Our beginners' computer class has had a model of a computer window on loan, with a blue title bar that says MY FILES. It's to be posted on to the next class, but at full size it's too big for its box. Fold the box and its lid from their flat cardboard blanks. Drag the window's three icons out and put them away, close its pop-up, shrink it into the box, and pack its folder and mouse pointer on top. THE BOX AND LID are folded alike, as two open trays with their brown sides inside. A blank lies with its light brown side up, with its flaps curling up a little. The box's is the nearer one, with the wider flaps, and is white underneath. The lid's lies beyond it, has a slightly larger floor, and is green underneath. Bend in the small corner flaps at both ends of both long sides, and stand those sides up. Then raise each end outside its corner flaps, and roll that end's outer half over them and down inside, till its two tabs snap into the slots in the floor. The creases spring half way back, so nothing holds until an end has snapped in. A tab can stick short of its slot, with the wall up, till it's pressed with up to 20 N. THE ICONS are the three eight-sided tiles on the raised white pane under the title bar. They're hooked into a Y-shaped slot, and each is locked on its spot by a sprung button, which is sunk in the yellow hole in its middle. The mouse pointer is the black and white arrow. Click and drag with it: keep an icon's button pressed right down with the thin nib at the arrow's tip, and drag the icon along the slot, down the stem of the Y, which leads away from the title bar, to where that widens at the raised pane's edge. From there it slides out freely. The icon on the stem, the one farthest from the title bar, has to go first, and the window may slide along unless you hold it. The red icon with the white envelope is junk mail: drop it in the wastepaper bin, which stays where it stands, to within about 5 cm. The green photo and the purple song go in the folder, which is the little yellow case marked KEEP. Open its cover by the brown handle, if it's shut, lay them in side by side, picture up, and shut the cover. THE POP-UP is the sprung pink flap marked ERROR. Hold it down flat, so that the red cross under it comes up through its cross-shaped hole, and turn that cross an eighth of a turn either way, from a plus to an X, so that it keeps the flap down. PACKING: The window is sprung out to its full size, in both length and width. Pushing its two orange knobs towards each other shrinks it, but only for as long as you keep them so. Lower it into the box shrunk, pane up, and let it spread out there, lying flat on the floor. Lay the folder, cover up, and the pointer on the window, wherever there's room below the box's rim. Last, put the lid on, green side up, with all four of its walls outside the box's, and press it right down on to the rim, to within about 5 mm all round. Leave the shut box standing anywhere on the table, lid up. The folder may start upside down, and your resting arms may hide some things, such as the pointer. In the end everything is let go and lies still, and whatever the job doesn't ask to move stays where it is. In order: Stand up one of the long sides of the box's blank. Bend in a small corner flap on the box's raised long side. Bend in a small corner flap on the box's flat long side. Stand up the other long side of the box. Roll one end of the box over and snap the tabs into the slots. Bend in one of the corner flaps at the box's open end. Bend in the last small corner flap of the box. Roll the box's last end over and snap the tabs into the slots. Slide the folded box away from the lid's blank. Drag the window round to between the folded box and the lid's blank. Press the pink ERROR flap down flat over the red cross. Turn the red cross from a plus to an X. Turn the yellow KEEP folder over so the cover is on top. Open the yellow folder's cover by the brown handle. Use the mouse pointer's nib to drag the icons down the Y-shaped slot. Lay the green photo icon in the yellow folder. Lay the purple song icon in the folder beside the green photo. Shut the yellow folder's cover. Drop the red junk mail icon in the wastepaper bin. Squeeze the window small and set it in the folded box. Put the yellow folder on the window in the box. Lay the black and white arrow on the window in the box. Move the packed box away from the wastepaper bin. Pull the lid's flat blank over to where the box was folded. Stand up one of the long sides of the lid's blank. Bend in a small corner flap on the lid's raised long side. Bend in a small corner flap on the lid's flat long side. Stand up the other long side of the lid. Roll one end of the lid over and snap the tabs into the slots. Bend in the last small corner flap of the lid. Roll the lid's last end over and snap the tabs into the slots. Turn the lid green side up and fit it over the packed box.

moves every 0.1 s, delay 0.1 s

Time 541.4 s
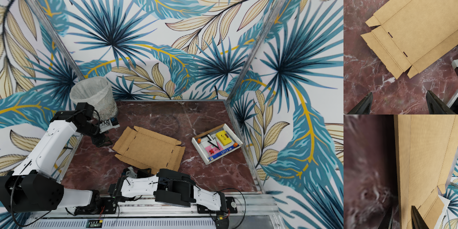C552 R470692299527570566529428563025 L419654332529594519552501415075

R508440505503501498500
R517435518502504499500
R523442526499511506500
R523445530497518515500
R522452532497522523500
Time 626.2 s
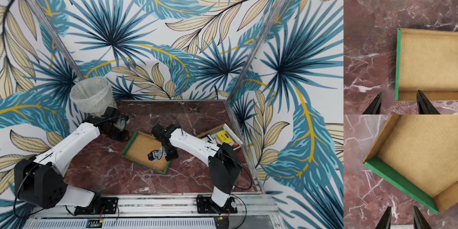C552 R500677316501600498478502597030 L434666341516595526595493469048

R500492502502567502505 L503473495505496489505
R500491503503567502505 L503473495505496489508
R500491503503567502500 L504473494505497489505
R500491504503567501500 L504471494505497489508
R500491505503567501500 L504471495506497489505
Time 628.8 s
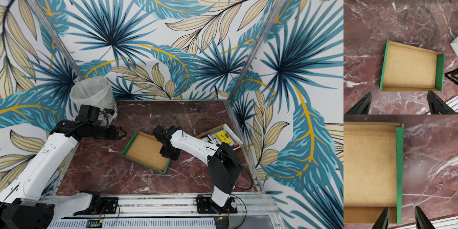C552 R500680313501600497593498464036 L434644336538583541592468478078

R499500505 L500499502
R499500504
R500500503
R500500503
R500500503
R500500503
R500500503
R500500503
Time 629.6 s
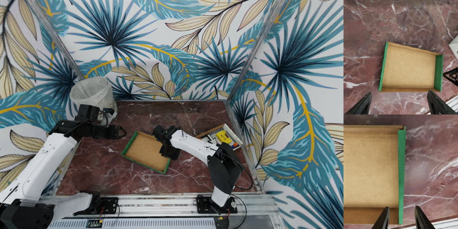C552 R500680314500600498593499463036 L434643336539582542592468478078

R500500503
R500500502
hold
hold
hold
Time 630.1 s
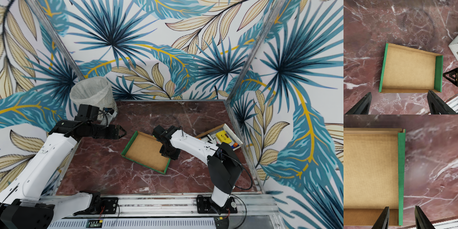C552 R500680315501600499593499463036 L434643337539582542592468478078

hold
R500508501
R500516502
R501524501
R502529500
R502529501
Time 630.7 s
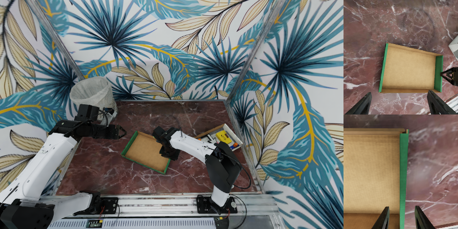C552 R500684315501600499593499463036 L434643337539582542592468478078

R501528503
R500519503501499501491
R500511502501499501491
R500504502501499501494
R502503500
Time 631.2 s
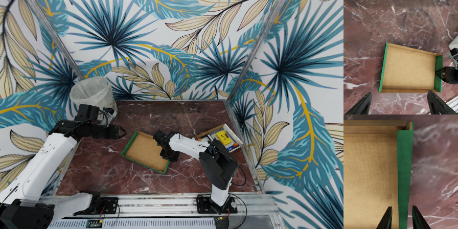C552 R500692316501600499593499462028 L434643337539582542592468478078

R503503499
R504503498
R504502498499499499486
R504502498499499499486
R504502498499499499493
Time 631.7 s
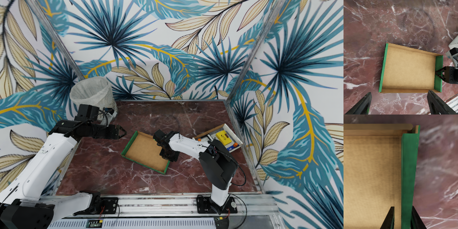C552 R499692316500600500593500462018 L434643337539582542592468478078

R504502498
R504502498
R504502498
R503502497499498499486
R502501498499499500486
R501501498499499500492
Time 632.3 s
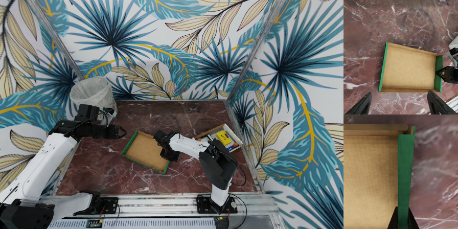C552 R500693316501600500593499463009 L434643337539582542592468478078

R501500498499499500492
R501500498499499500492
R501501498
R501500498
R501489498
R501477498
R505463500
R508451503
R518439510
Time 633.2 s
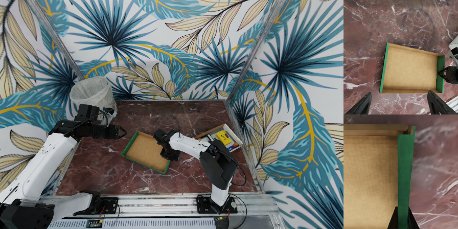C552 R501689316503600498593496463009 L434643337539582542592468478078

R528430514502500503492
R542439517502493503492
R552452516501486502492
R561470514500478500492
R563480515500472500492
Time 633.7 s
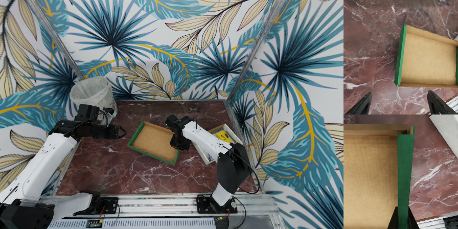C552 R516672324502600498594497465009 L434643337539582542592468478078

R562485516502468502492
R563487516502465502492
R562488516502464502492
R561489518502463502492
R560488519503463502492
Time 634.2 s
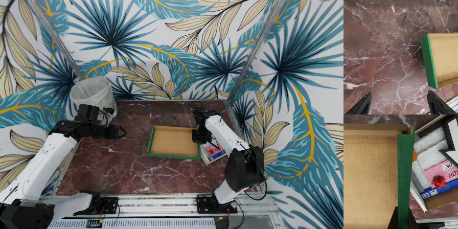C552 R546670332503600497600497493009 L434643337539582542592468478078

R559488522503462503492
R558489526503462503492
R558491526502462502492
R536493518502470502492 L522502490498499488500
R514493510502479502492 L543505480496498477500
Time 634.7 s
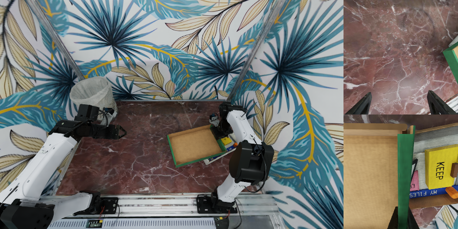C552 R574668340504600499596497528009 L434643336539582542592467478078

R497493504501486503492 L561505472495497466500
R492492504502491503492 L570499471495496461500
R492492505502495503492 L572492476496494457500
R492493505502497503492 L573489480496492456500
R492493505502498503492 L573486482496491454500
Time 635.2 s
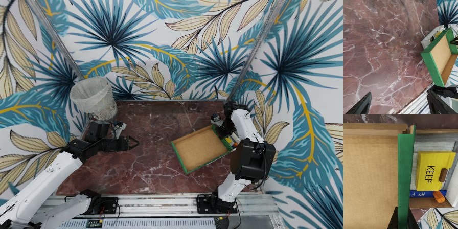C552 R578668341504600499591497541009 L456651322565566536574435486078

R492493505502498503492 L573481484496491453500
R492493505502498503492 L571477487497489452500
R492493505502498503492 L569472490498487451500
R492493505502499503492 L567470492498485451500
R492493505502499503492 L565468492498484449500
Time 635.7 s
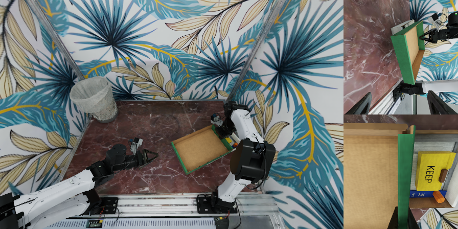C552 R578668341504600499591497541009 L483658308587537532539408499078

R492493505502499503492 L547478500500485458500
R492493505502499503492 L530488506502487465500
R492493505502499503492 L514498511504489473500
R492493505502499503492 L506501513505491479500
R492494504502499503492 L502484510507494482500
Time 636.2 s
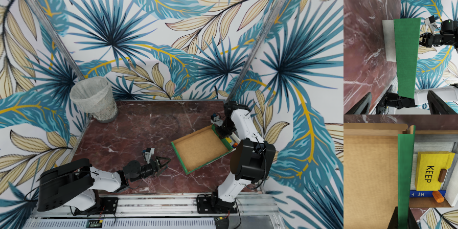C552 R578667341504600499591497541009 L498670307590517540516402508078

R493497502501499503492 L501475505507496484500
R495499500 L500471503506497487500
R497499500 L499481502504497491500
R497499500 L499491501502498495500
R497499501 L499495501502498497500
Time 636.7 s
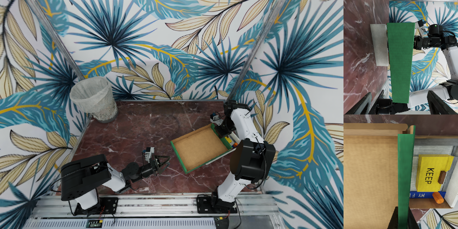C552 R577667342503600500591498542009 L499665308590504543503400503078

R497499501 L499497500
R497499501 L499498500
R497499501
R498499501
R498499501
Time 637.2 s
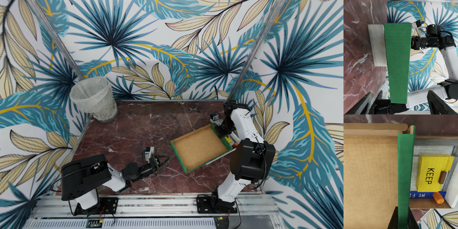C552 R576667342502600500591498542009 L499665308590502543501400502078

hold
hold
hold
hold
L500498500
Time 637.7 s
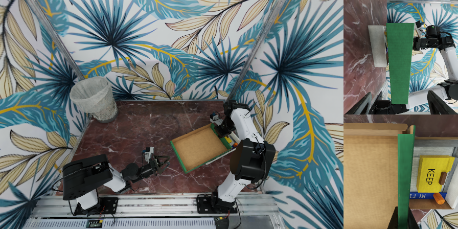C552 R576666342502600500591498542009 L499665309590502544501400502078

L500498500
hold
L505499501
L510499503
L514499505
L517496507
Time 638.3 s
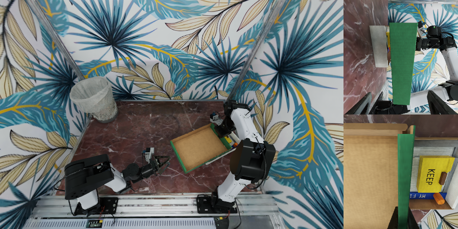C552 R576666342501600500591499542009 L500666309590502545501400502078

L517497507
L517500507
L516503506
L515505506
L513506505499500503500
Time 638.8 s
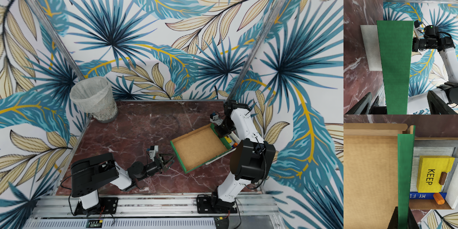C552 R576666342501600500591499542009 L505664311589498545498400500078

L512506505499500503500
L512507505499500503500
L512507505499500503500
L511506504499501503500
L508505502499501503500
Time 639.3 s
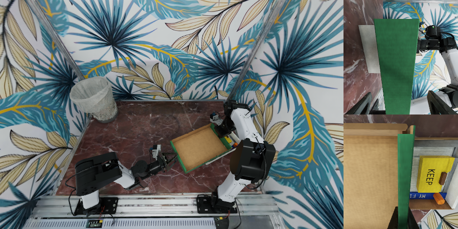C552 R576666342501600500591499542009 L509664313589499545498400501078

L505505501499501503500
L504506501499501503500
L504505501
L504505501
L504505501
L504505501
L504505501
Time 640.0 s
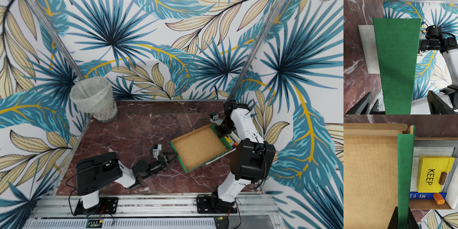C552 R576666342501600500591499542009 L510664313589499545499400501078

L503504501
L502503501
L501502500
hold
hold
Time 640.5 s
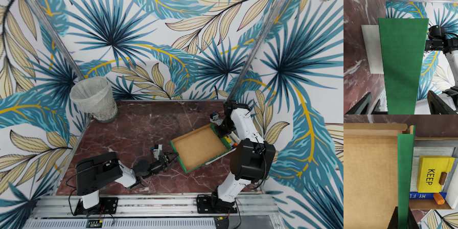C552 R576666342501600500591499542009 L510666313589501545501400502078

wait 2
L501499500500500500492
L501499500500500500492
L500499500500500500487
L500499500500500500492
hold
